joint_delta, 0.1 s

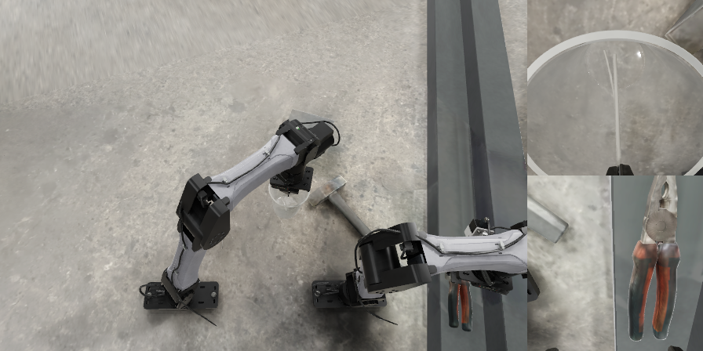R joints -88 78 76 -85 2 -72, 10 -456 193, -2 -5 -100, -26 -96 5, 64. L joints -50 116 112 -86 1 -37, 250 -66 164, 0 0 -100, -22 -97 1, 2. Camera -123 17 952, 47 -1 -88, -1 -100 1

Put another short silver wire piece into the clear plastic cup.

R500500500500500500501 L523583513481549531498
